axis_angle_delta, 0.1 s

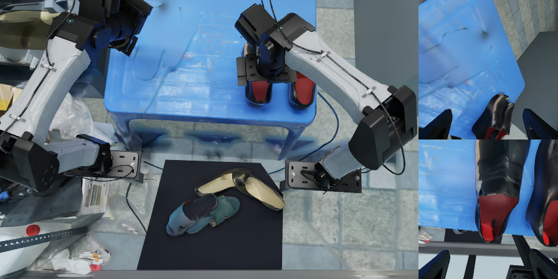R 228 -112 633, 7 1 -100, 12 -99 0, 92. L 325 195 705, 56 -26 -79, 64 -47 61, 83. Camera -104 4 1455, 20 1 -98, 6 -100 0

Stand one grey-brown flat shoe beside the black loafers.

right position: -4.3 -0.4 -1.1; rotation: -0.62 -0.05 0.78 5.7; gripper: 9.2
left position: 0.2 2.2 1.4; rotation: 0.28 0.05 0.96 3.2; gripper: 8.3
